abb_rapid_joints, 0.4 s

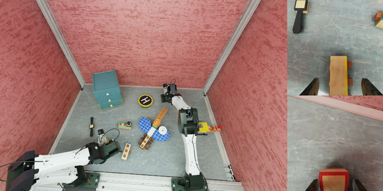R joints 8 147 120 -23 -8 -7, 630 -194 19, 60 21 -77, 32 -95 -1, 49. L joints -59 66 31 -44 -39 -73, 187 201 71, 60 20 -77, 31 -95 0, 61. Camera -78 -48 896, 63 3 -77, 6 -100 1
T_ROB_R: MoveAbsJ [7.8,147.0,119.6,-22.8,-7.6,-7.1], vmax, fine, tool0;
T_ROB_R: g_MoveTo 49.3;
T_ROB_L: MoveAbsJ [-58.6,65.7,30.6,-43.5,-39.0,-72.7], vmax, fine, tool0;
T_ROB_L: g_MoveTo 60.7;

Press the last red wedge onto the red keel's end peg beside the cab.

T_ROB_R: MoveAbsJ [7.8,147.0,119.7,-22.8,-7.5,-7.2], vmax, fine, tool0;
T_ROB_R: g_MoveTo 6.2;
T_ROB_L: g_MoveTo 61.4;
